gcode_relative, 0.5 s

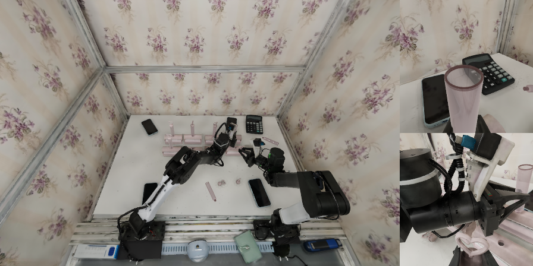R 349 -184 140, 71 67 -21, 65 -74 -18, 21. L 506 -171 108, 81 -57 -11, -57 -82 0, 20. Camera -133 56 875, 63 -2 -77, -2 -100 1

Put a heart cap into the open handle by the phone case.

T1 G91 G1 X0.0 Y0.0 Z0.0 A0.0 B0.0 C0.0 S14.6
T2 G91 G1 X-0.2 Y-0.5 Z-0.9 A0.0 B0.1 C0.1 S14.5
